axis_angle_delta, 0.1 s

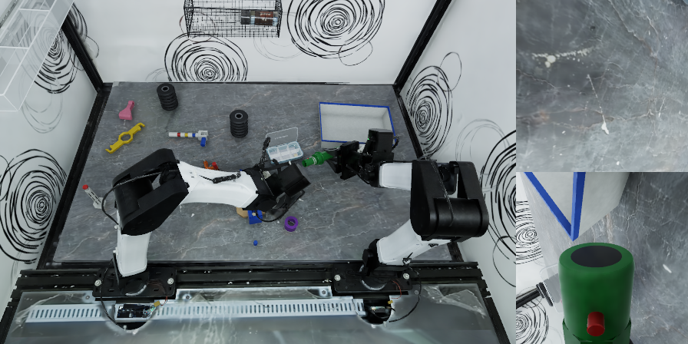R 354 -232 85, 65 52 -55, -58 -12 -80, 26. L 218 -102 63, 42 -39 -82, 49 -66 57, 56. Camera -196 20 860, 53 -4 -85, -3 -100 3

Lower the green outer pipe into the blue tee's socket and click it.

right position: 0.0 0.0 0.0; rotation: -0.44 -0.82 -0.38 0.1; gripper: 1.3
left position: 2.0 -1.3 3.6; rotation: -0.82 -0.53 0.21 11.0; gripper: 5.7
